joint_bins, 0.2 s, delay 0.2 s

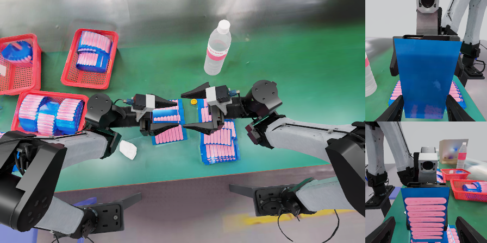R joints 26 99 33 65 -62 0, 266 -15 182, 4 100 0, 100 -4 -2, 81. L joints -24 108 34 72 68 0, 268 20 149, -4 -100 -2, -100 4 3, 58. Camera 101 12 700, 25 -2 -97, -10 -100 0

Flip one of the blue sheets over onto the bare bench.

128 128 128 128 128 128 216 127 128 128 128 127 128 143
